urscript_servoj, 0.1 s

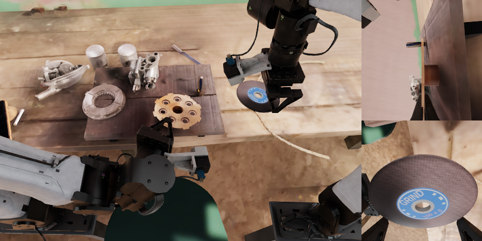R joints 26 98 87 -87 2 -63, 251 -197 152, -11 -10 -99, 99 -4 -11, 92. L joints -86 81 22 29 -67 66, 177 44 132, 94 -27 -19, -16 12 -98, 4. Camera -85 6 559, 53 1 -85, 3 -100 0
servoj([0.4474, 1.7155, 1.5253, -1.5262, 0.0427, -1.0925]) # right
rq_move(7) # right
servoj([-1.4993, 1.4165, 0.3875, 0.5109, -1.1718, 1.1576]) # left
rq_move(244) # left

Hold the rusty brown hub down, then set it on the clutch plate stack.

servoj([0.3569, 1.7009, 1.4539, -1.4712, 0.0841, -0.9714]) # right
rq_move(36) # right
servoj([-1.4954, 1.2352, 0.4728, 0.2709, -1.1695, 1.1619]) # left
rq_move(255) # left
